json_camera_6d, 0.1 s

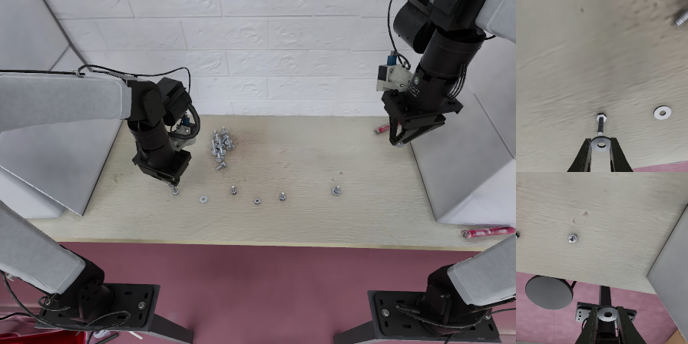R 261 -62 488, 3 60 80, 98 -18 10, 19. L -198 19 614, -2 57 82, 93 31 -19, 19. Camera 556, -2 -59 -81
{"right": {"position": [0.261, -0.062, 0.488], "rotation": [-0.202, -0.781, 0.591, 0.979, -0.177, 0.102], "gripper": 0.019}, "left": {"position": [-0.198, 0.019, 0.614], "rotation": [0.365, -0.764, 0.532, 0.931, 0.310, -0.194], "gripper": 0.019}}

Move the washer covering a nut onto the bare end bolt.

{"right": {"position": [0.261, -0.062, 0.489], "rotation": [-0.202, -0.780, 0.593, 0.979, -0.177, 0.101], "gripper": 0.014}, "left": {"position": [-0.201, 0.025, 0.621], "rotation": [0.357, -0.750, 0.556, 0.934, 0.303, -0.190], "gripper": 0.014}}
